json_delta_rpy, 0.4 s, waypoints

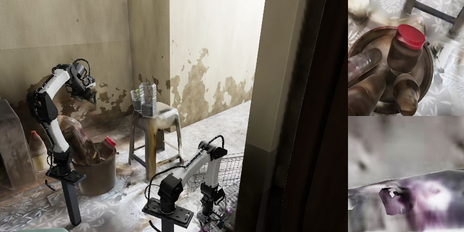R 272 -402 44, -2 2 -100, -92 39 2, 51. L 275 350 661, 51 2 -86, 2 -100 -1, 94. Camera -665 -637 1107, 84 39 -39, 42 -91 0

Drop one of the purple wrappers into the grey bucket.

{"right": {"position": {"x": 7.8, "y": -0.1, "z": -58.5}, "rotation": {"roll": -0.6, "pitch": -1.1, "yaw": 6.9}, "grip": 0.54}, "left": {"position": {"x": 0.0, "y": 0.0, "z": 0.1}}}
